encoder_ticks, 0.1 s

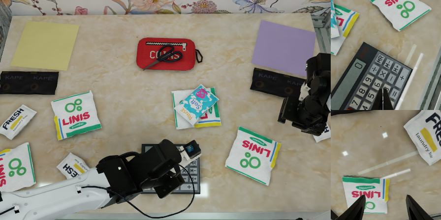R joints -7 96 70 -60 0 16, 308 -340 98, 8 0 -100, -38 -92 -3, 60. L joints -61 87 48 -16 1 -1, 184 -23 89, 28 -51 -81, -87 -49 0, 0. Camera -8 1 864, 42 1 -91, 0 -100 -1
1971,3139,2842,1366,2045,2228,60,1354,3043,2599,1865,2055,2042,0

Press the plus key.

2008,3116,2824,1348,2039,2100,60,1302,3089,2637,1874,2055,2041,0
